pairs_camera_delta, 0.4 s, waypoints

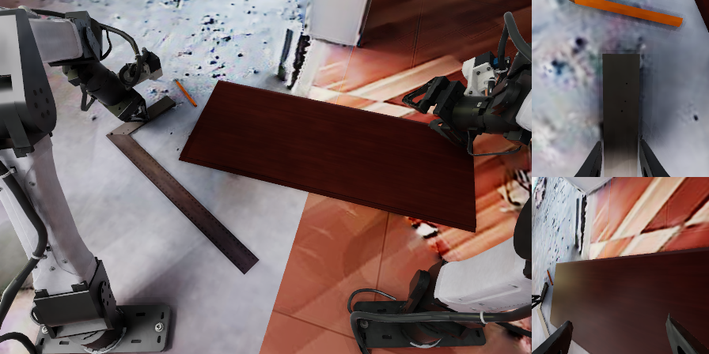R 294 -122 664, -38 -20 90, 77 47 43, 82. L -283 -141 793, 25 30 92, 72 57 -39, 32. Camera 617, 1 -54 -84

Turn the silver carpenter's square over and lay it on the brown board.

R: position x=-53 y=-22 z=+9 rotation rx=+3.9 ry=-6.1 rz=+3.1 grip=-1 | L: position x=+10 y=-12 z=-30 rotation rx=-4.1 ry=+4.4 rz=-7.1 grip=-32
